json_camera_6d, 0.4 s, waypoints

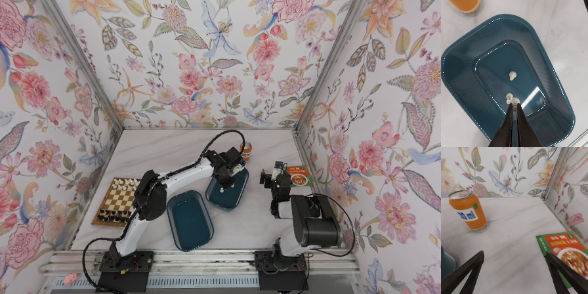R 261 123 925, 9 -51 86, 100 5 -8, 95. L 34 169 887, 22 48 85, 61 62 -50, 7. Camera 882, 1 -63 -77
{"right": {"position": [0.261, 0.123, 0.925], "rotation": [0.004, -0.859, -0.512, 0.995, 0.052, -0.079], "gripper": 0.095}, "left": {"position": [0.034, 0.169, 0.887], "rotation": [0.764, -0.628, 0.151, 0.606, 0.616, -0.503], "gripper": 0.007}}

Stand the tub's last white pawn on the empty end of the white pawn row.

{"right": {"position": [0.261, 0.122, 0.925], "rotation": [0.006, -0.858, -0.513, 0.995, 0.054, -0.078], "gripper": 0.095}, "left": {"position": [-0.042, 0.125, 0.840], "rotation": [0.680, -0.717, 0.152, 0.694, 0.563, -0.449], "gripper": 0.004}}
